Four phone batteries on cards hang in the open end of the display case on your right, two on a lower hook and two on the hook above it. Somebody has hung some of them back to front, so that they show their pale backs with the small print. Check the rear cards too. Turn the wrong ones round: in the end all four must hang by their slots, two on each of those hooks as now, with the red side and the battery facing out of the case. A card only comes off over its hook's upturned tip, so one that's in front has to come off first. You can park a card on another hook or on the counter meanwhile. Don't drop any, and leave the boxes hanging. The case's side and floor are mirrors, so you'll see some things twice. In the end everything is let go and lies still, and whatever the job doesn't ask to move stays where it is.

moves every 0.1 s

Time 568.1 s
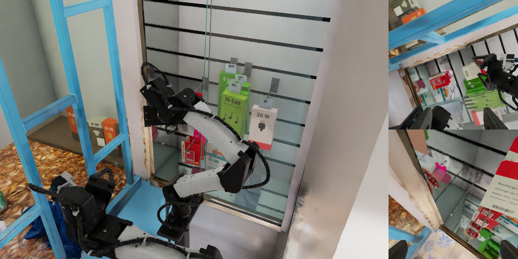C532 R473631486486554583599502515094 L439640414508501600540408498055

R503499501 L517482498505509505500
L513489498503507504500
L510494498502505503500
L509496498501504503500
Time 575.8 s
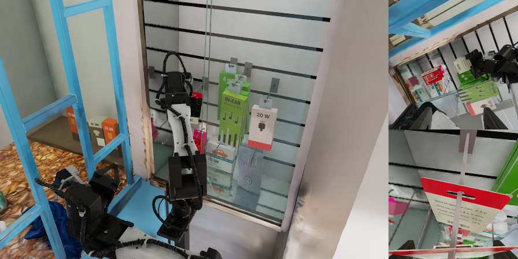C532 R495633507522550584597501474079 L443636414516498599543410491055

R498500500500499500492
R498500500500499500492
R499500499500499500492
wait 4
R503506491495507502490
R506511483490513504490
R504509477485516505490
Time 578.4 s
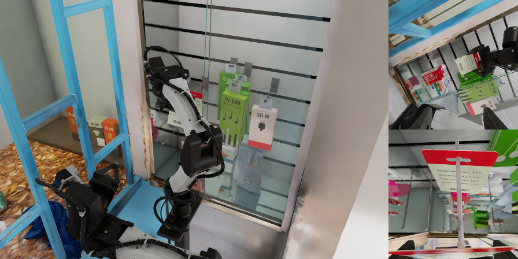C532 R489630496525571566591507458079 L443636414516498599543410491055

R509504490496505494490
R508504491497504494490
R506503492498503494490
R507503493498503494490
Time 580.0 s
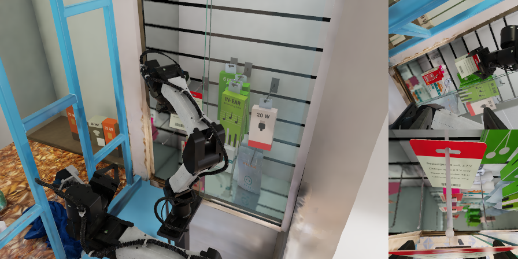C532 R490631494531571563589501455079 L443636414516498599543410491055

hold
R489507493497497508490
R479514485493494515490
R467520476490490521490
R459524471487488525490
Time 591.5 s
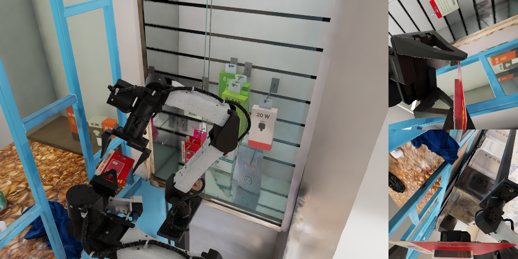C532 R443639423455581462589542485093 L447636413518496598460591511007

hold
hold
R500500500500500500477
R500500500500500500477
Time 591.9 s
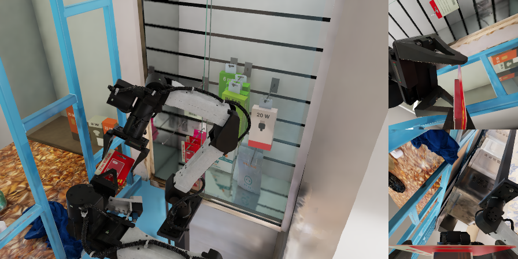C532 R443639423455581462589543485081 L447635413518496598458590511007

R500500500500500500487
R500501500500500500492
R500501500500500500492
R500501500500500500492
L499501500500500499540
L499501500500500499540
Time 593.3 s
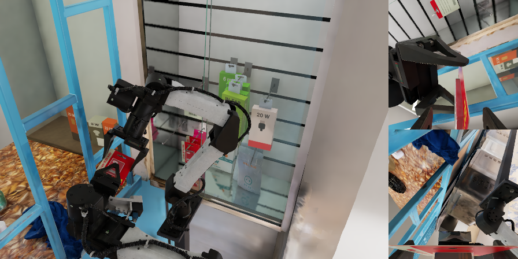C532 R443639425454581463589543484079 L447635413518496598459591511053

R516510533516504500490 L498502501500499501500
R519513538519505500490 L497503501
R519520545523507497490 L497504501
R518526551526508495490 L497504501500499502500
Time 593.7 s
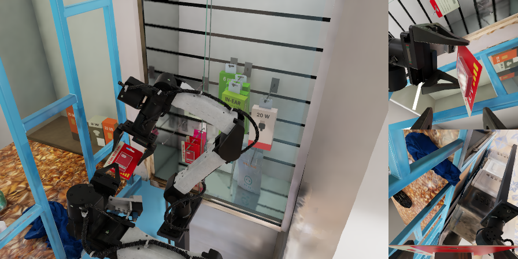C532 R448642437449584481586548483079 L447635413518496598459590511053

R518530556529509491490 L496504501
R518533559530510488490 L496504501
R520535559530509485490 L495505501
R521534560529510485490 L495505502499499501500
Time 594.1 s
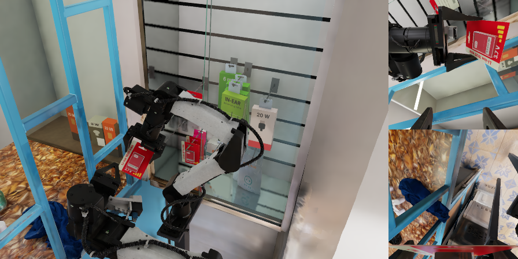C532 R454653453461592509590540482079 L447635413518496598457590512053

R521531561529509484490 L496506502
R522529562529508483490 L496506502
R525527562529508482490 L496506501
R529526561529508481490 L496506501
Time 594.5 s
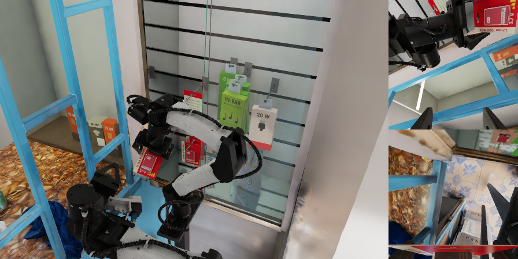C532 R463665469481593532594527477079 L446635413517496598455589512053

R533525559529508480490 L496505501
R537524556528509478490 L497505501
R539523552527510478490 L498503501
R540521548527511478490
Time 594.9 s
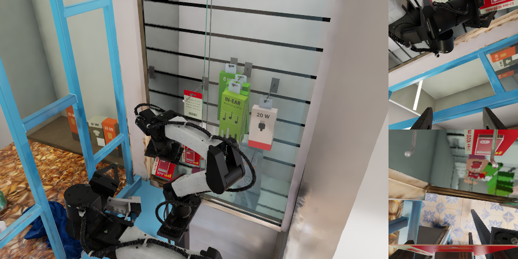C532 R476677482505586551595512470079 L445636413517497599457590510053

R535518541525510481490
R531514534523508484490
R520508527518505489490
R514504521513502493490
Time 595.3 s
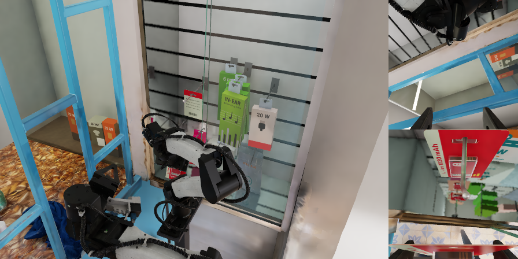C532 R485686489521577561593503464079 L445636413517497599457590510053

R510498518509502495490
R512497514506504496490
R508496511505503496490
R505497508504501497490
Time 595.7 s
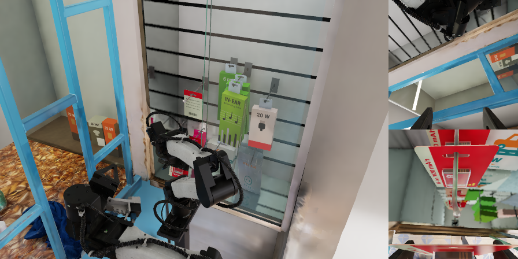C532 R487686492523574563592504462079 L445636413517497599457590510053

R503498506503500497490
R503499505503500497490
R503499505503500497490
R503499505503501497490
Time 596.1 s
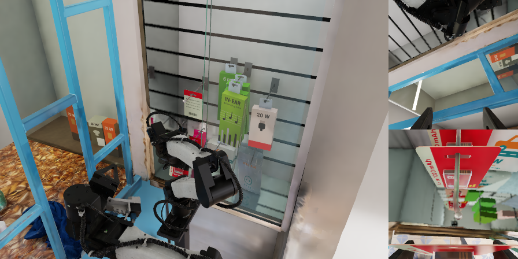C532 R487686492523574563593503462079 L445636413517497599457590510053

R503497504503501498490
R503497504503501498490
R502498502
R502499501
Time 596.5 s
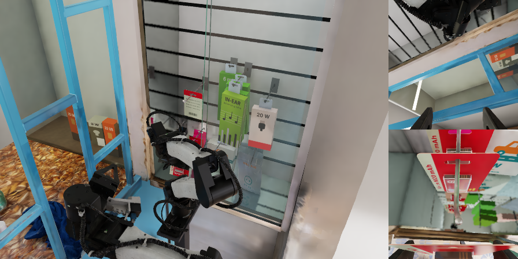C532 R488686493525572565592502462079 L445636413517497599457590510053

hold
hold
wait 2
R499500503
R498499506500499501490
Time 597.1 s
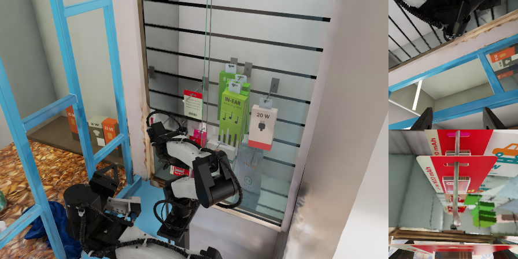C532 R488685494526571565592502462079 L445636413517497599457590510053

R502499507499501501490
R504500506499502501490
R501501504
R496500503
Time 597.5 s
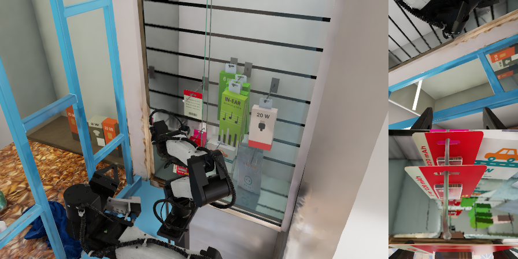C532 R491685495530570565591500458079 L445636413517497599457590510053

R494501502499498503490
R494501501498498503490
R494501501498498503490
R494501501498498503490
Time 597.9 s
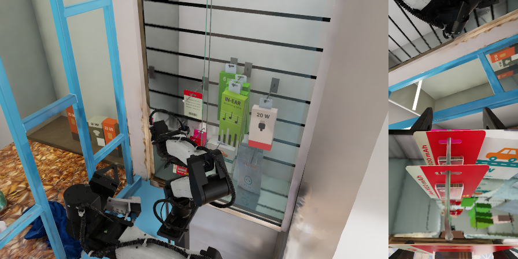C532 R491685495529571564591500458079 L445636413517497599457590510053

R495500501499499503490
R496498501
R498497501
R499497501
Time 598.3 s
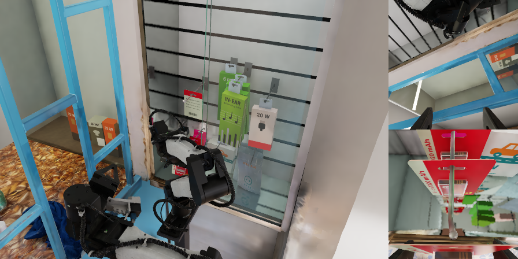C532 R490686495527573563591501460079 L445636413517497599457590510053

R499496502
R499496502
R500496502
R500497501
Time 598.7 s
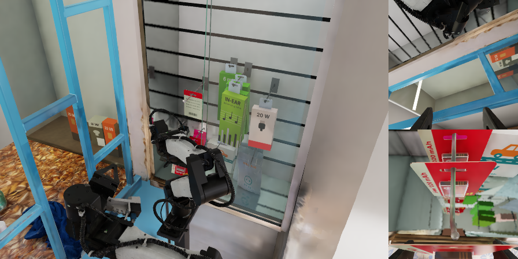C532 R489686495527572564591502460079 L445636413517497599457590510053

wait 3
R500499502500499500490
R499499504500498500490
R500499505
R499499504
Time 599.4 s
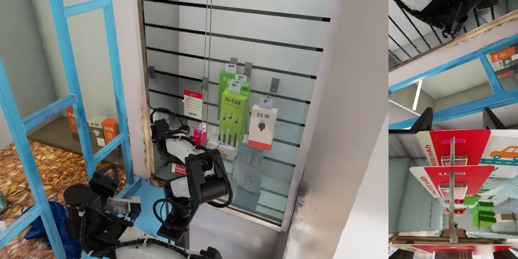C532 R490685496527572564591502459079 L445636413517497599457590510053

R500500503500499500490
R499500502
R499500502
R499500502
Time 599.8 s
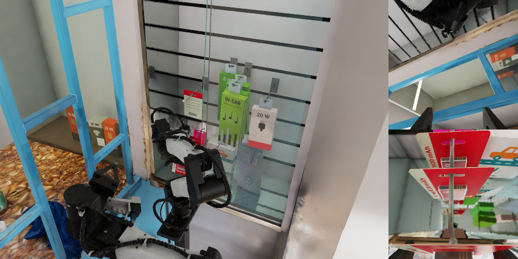C532 R490685496527572564591503459079 L445636413517497599457590510053

R499500502
R499500502
R499500502
R499500502
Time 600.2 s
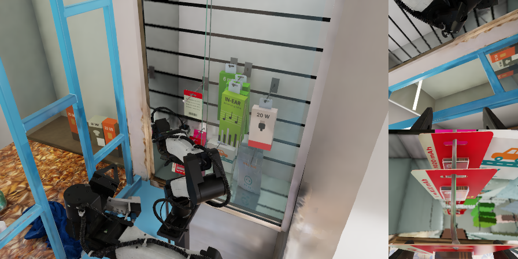C532 R490685497526572564591503460079 L445636413517497599457590510053

R500500503
R500499503500499500490
R501499503
R500499503
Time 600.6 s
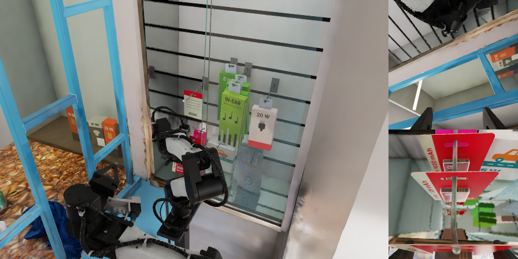C532 R490685497526573564592502460079 L445636413517497599457590510053

R501500502
R502501501501501500490
R502501501
R502501501
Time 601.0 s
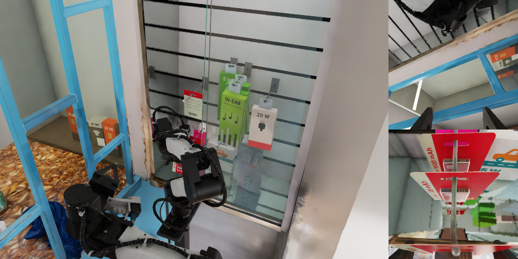C532 R490686498526573563592502460079 L445636413517497599457590510053

R502501501
R502501501
R502501501
R502501501
R502501501
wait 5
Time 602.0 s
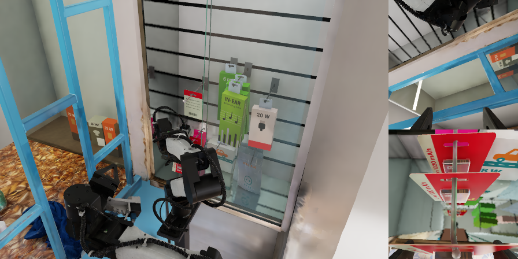C532 R490686498525573564592503460079 L445636413517497599457590510053

hold
hold
R500501501
R500501504501499499490
R501501505
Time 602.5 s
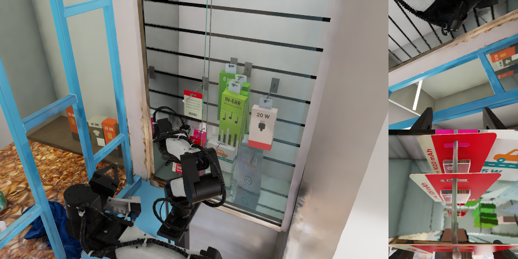C532 R490686498526572564592503460079 L445636413517497599457590510053

R502502506502500499490
R502500507503501498490
R502498508505501497490
R503496510509501495490
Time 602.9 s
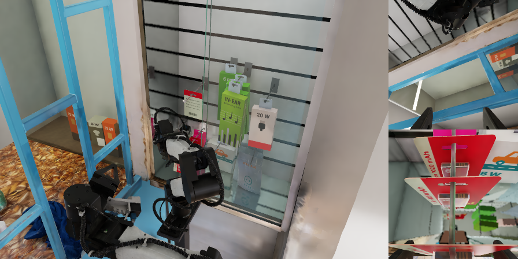C532 R491687500528570566591503459079 L445636413517497599457590510053

R504494512513501494490
R504493512515501493490
R502494511515499493490
R501494509515499493490
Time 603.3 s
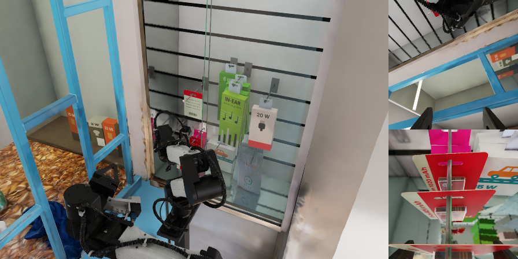C532 R494687503534558574590502457079 L445636413517497599457590510053

R501494509515498493490
R499500505510498494490
R498506501506497496490
R496505500502497497490
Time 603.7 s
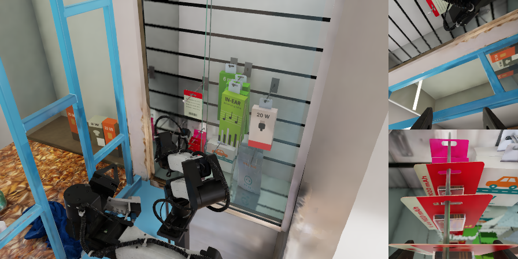C532 R495687504536548580590502457079 L445636413517497599457590510053

R496504500500497498490
R496504499498497499490
R496504498498497499490
R496505498498497499490
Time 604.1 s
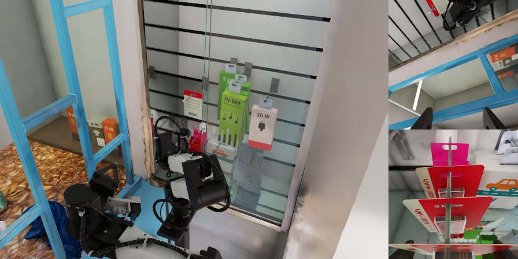C532 R494686505537546581590503457079 L445636413517497599457590510053

R496505498498497499490
R497505498498498499490
R498503498
R499504498
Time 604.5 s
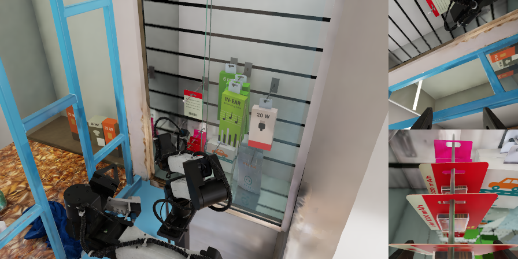C532 R494687504536546581591502459079 L445636413517497599457590510053

R500503499
R500503499
R500502499
hold
R499502499
R499504499
R499503500499500500516
R500501500500500501516
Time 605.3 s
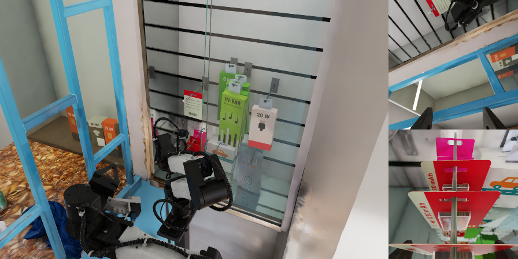C532 R493687504535546581592502460082 L445636413517497599457590510053

R500501500500500501512
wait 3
R503502494499502500500
R505504488498503499500
R503504486498502499500
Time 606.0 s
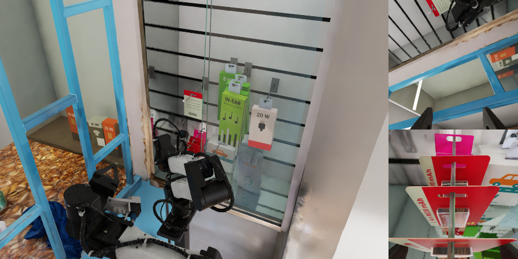C532 R493688503535547581592501460093 L445636413517497599457590510053

R500503487
R500502488496501498500
R501500488493501498500
R499486492492501498500
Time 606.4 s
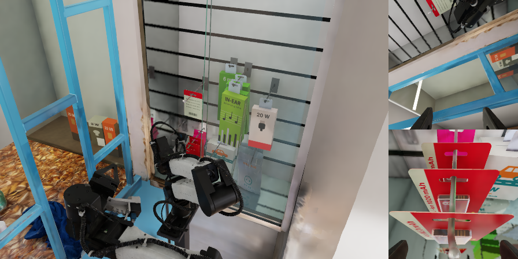C532 R492689500533550580592500462093 L445636413517497599457590510053

R495470498493500498500
R488452503493498498500
R487446503490498496500
R485444501488496495500
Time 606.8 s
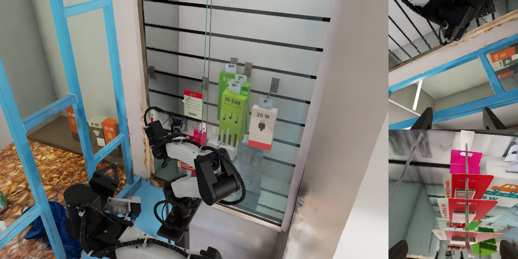C532 R487674502531554578594497465093 L445636413517497599457590510053

R486444498486496494500
R490446493484495495500
R492447490482494495500
R501449485481495500500
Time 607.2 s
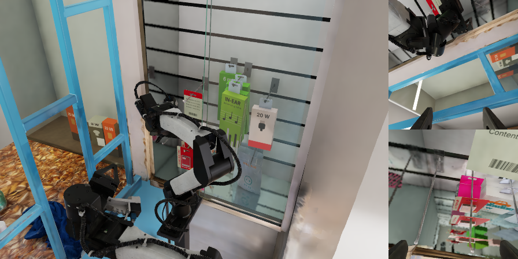C532 R481654503528561574595492470093 L445636413517497599457590510053

R508451481479496503500
R517454479480499507500
R520455480481500509500
R517461491486500509500
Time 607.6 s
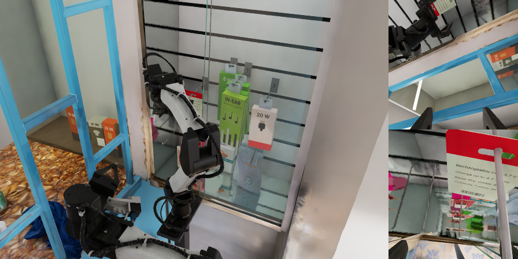C532 R486637502525570566595497468093 L445636413517497599457590510053

R512466503491498508500
R510481510494499505500
R509494515495500502500
R504500509496499501500
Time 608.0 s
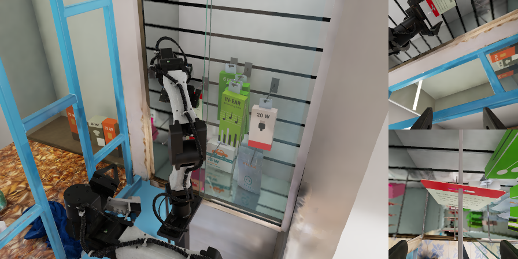C532 R492629504525575562593501462093 L445636413517497599457590510053

R500497505
R498493502501497501500
R498492501502498501500
R498491501
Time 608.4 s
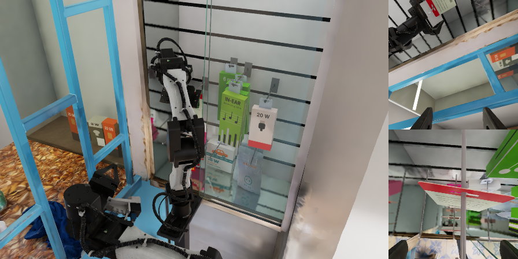C532 R493631506525577559593499463093 L445636413517497599457590510053

R499491501
R499493501
R499496501
hold
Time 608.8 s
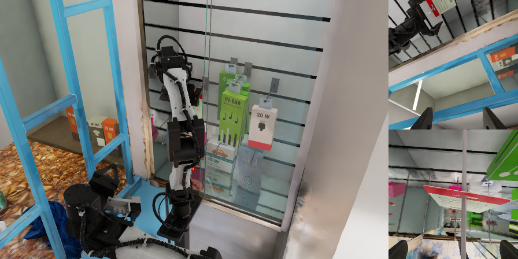C532 R492628506523576561593501464093 L445636413517497599457590510053

hold
hold
R500502500
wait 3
R502500503500501500500
R504499507500502500500
R507498510501504500500
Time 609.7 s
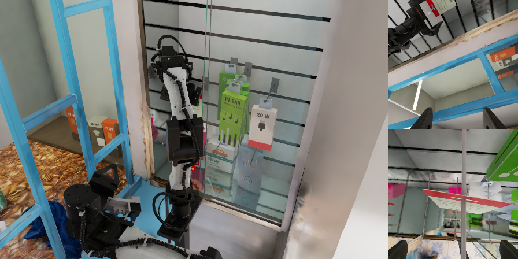C532 R493629507524576560593500463093 L445636413517497599457590510053

R509497512501505500500
R509496512502505500500
R509494513503505501500
R507494513504505501500
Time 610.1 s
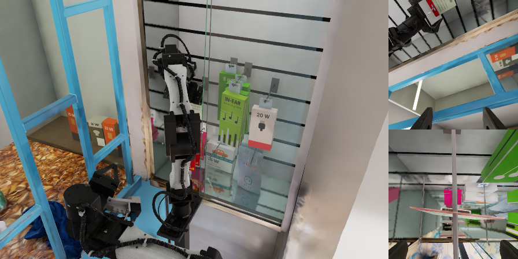C532 R496629510527578557591499458093 L445636413517497599457590510053

R506494513504504500500
R505494513504504500500
R506494514504504500500
R507493514505505500500
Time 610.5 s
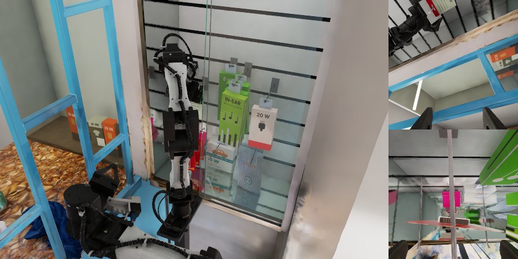C532 R498629512529578555590498456093 L445636413517497599457590510053

R507493514505505500500
R507493514505505500500
R507493514505505500500
R506494512505505500500
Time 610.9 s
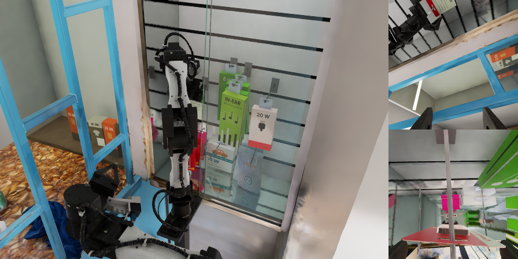C532 R499629514530578555589498454093 L445636413517497599457590510053

R505494511504504500500
R504494509504504500500
R504494508505504500500
R503495506505503500500
